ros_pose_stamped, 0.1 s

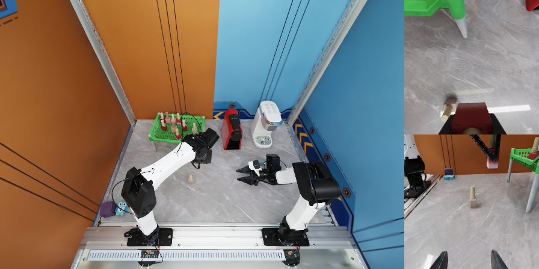R 264 -121 97, 1 100 -8, 100 -1 -3, 43. L 317 76 170, 37 -3 -93, -9 -100 -1, 33. Camera -124 66 892, 64 0 -77, 0 -100 -1
right_pose: {position: {x: 0.2643, y: -0.1207, z: 0.0966}, orientation: {x: -0.529, y: -0.511, z: -0.474, w: 0.484}}
right_gripper: {position: 0.0427}
left_pose: {position: {x: 0.3169, y: 0.0755, z: 0.1703}, orientation: {x: 0.981, y: -0.046, z: 0.189, w: 0.005}}
left_gripper: {position: 0.0329}

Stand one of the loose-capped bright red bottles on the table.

right_pose: {position: {x: 0.2646, y: -0.1207, z: 0.0969}, orientation: {x: -0.529, y: -0.512, z: -0.474, w: 0.483}}
right_gripper: {position: 0.0418}
left_pose: {position: {x: 0.2964, y: 0.0605, z: 0.1620}, orientation: {x: 0.979, y: -0.015, z: 0.201, w: -0.005}}
left_gripper: {position: 0.0000}
